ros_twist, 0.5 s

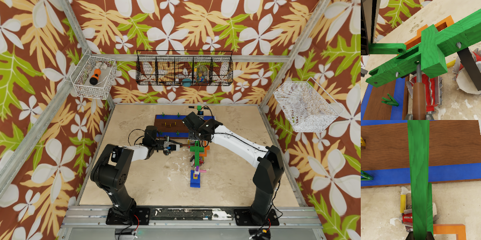R 369 -33 171, 57 -3 -82, -8 -100 -2, 9. L 327 59 115, 16 -95 -28, -81 4 -59, 12. Camera -109 64 874, 63 0 -78, 0 -100 1

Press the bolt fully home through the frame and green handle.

right_twist: {linear: {x: -0.003, y: -0.006, z: -0.019}, angular: {x: 0.00, y: 0.00, z: 0.00}}
right_gripper: {position: 0.000}
left_twist: {linear: {x: 0.000, y: 0.000, z: 0.000}, angular: {x: 0.00, y: 0.00, z: 0.00}}
left_gripper: {position: 0.000}
